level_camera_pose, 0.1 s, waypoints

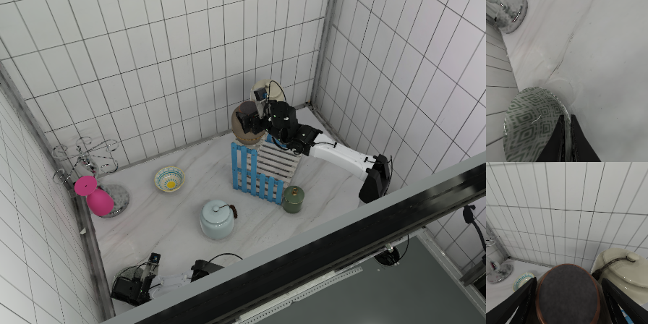R 21 915 946, -59 17 79, 80 -1 60, 92. L -332 1281 489, -24 78 58, 94 35 -7, 7. Camera 1333, 0 79 62, 100 0 0
R505729487441517579580499560092 L417820372476578558594535493007

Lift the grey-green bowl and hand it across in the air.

R505729487441517579580499560093 L420813372475576560593537492001
